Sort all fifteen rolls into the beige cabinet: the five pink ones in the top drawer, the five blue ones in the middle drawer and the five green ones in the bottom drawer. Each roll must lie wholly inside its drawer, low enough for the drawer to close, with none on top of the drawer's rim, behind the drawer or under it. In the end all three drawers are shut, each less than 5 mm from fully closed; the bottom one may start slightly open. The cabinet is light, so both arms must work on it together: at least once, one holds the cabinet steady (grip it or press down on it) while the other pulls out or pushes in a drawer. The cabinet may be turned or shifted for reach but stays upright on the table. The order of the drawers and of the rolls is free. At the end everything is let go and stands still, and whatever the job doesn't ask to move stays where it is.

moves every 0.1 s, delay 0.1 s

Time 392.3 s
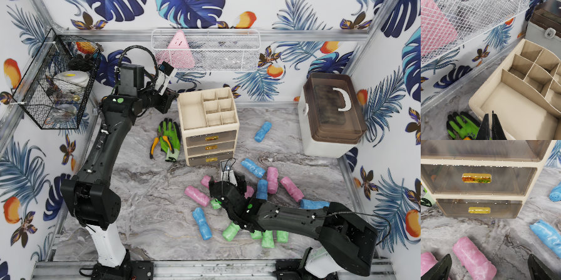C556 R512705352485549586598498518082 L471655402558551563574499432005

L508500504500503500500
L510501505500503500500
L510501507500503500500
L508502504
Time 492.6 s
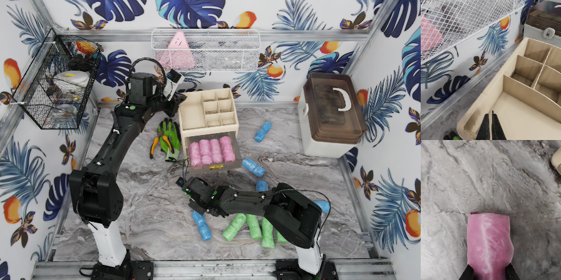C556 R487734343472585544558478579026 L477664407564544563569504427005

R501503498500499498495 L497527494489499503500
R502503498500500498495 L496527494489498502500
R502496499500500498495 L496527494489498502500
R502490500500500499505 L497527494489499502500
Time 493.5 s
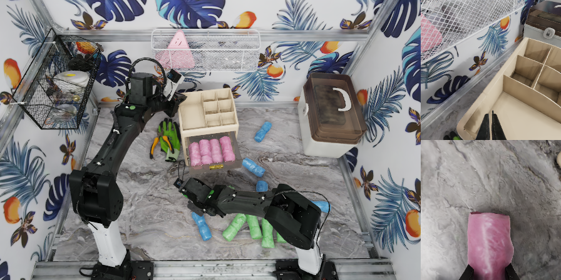C556 R483729339476588542555477580026 L477664407564544563569504427005

R470416478502511510500 L497527494489499502500
R480412482502515510500 L496527494489498502500
R487411486501518510500 L496527494489498502500
R499409494500522510500 L497527494489499502500
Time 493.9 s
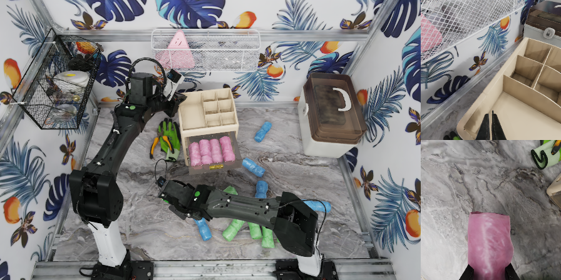C556 R471708332471585544563482576026 L477664407564544563569504427005

R508410501499525510500 L497527494489499502500
R523422513498528509500 L497527494489499502500
R533435521497529508500 L497527494489499503500
R539458527496527505500 L497527494489498503500
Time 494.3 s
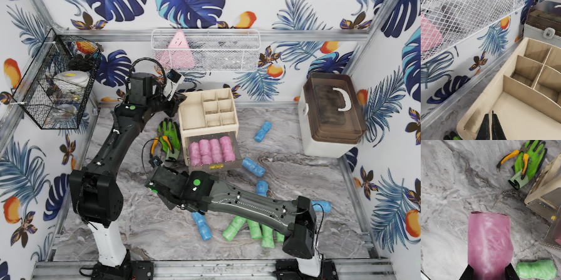C556 R470679333468581550579493561026 L477664407564544563569504427005

R541472533496525504500 L497527494489498503500
R539477534497523504500 L497527494489499502500
R535479534498521505500 L496527494489498502500
R530478535499520507500 L496527494489499502500
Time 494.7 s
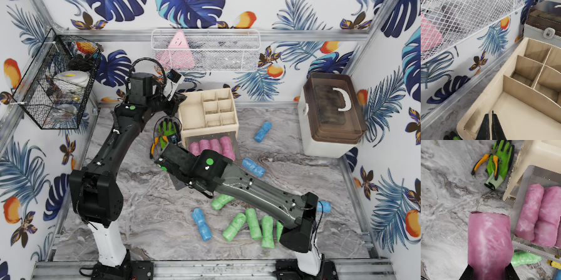C556 R481673345477582552591499542026 L477664407564544563569504427005

R529480536499519507500 L497527494489499502500
R522484526499514506500 L497527494489499502500
R517489524499512506500 L497527494489498503500
R513492520498511506500 L497527494489498503500
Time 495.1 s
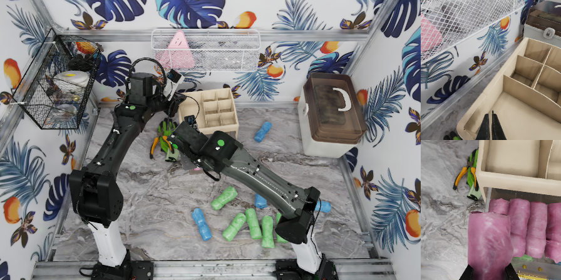C556 R489670356483582554596502527026 L477664407564544563569504427005

R509491521499510507500 L497527494489499503500
R508491520499510507500 L496527494489499502500
R507491512500507505500 L496527494489498502500
R504493507500505505500 L497527494489499502500
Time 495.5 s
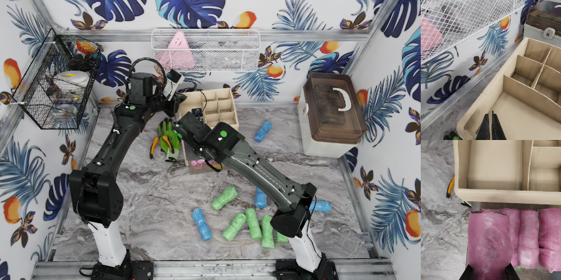C556 R490671361485583554598506520026 L477664407564544563569504427005

R502496504501504504500 L497527494489499503500
R501499505501504504500 L497527494489499502500
R501500507501504504500 L497527494489499502500
R501494507502503505500 L497527494489499502500
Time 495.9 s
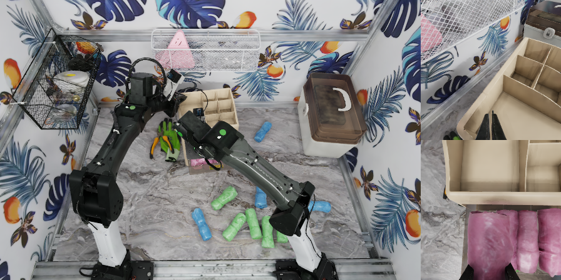C556 R491674362486584552598505517026 L477664407564544563569504427005

R501492506503503506500 L497527494489498503500
R500494505503503505500 L497527494489498503500
R500493503503502505500 L497527494489498503500
R500484503504502507500 L496527494489498502500
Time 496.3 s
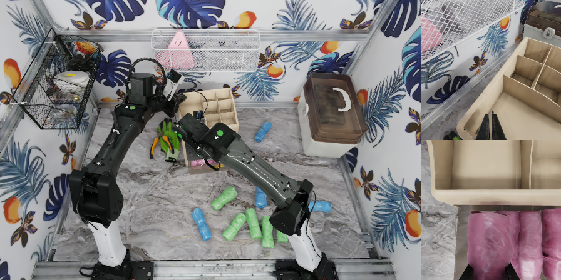C556 R491678363488585551599504517026 L477664407564544563569504427005

R501481502505502507500 L496527494489498502500
R502477502505502507500 L496527494489498502500
R503475501505502507500 L497527494489499502500
R503472501505502508500 L496527494489499502500
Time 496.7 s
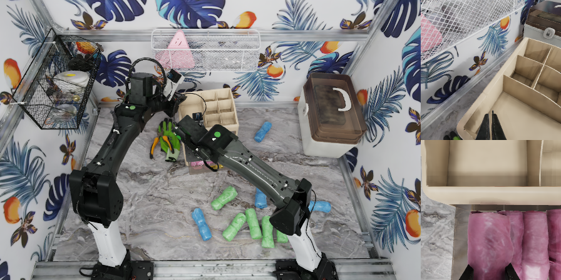C556 R490680364488585551599504517026 L477664407564544563569504427005

R504472501505502507500 L497527494489499502500
R504472501505502507500 L497527494489499503500
R505473500505503507500 L497528494489498503500
R505473500505502507500 L497527494489498503500
R505473500505502507500 L497527494489498502500
